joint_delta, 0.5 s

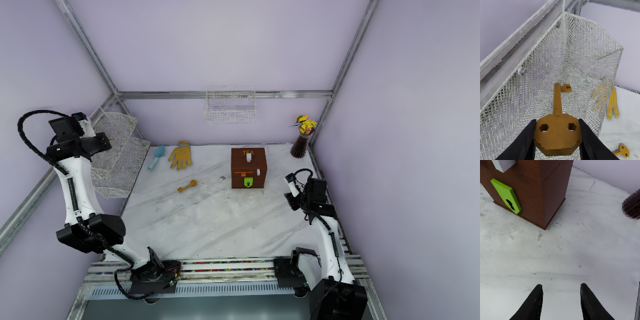R joints -11 54 41 -36 -21 -34, 277 -293 171, 67 23 -70, 45 -88 15, 39. L joints 27 97 118 -56 3 2, 413 507 387, 74 32 -59, 40 -92 0, 42. Camera -109 -49 904, 63 -2 -78, -3 -100 0

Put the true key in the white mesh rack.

R500500500500500500501 L508509473538508506497
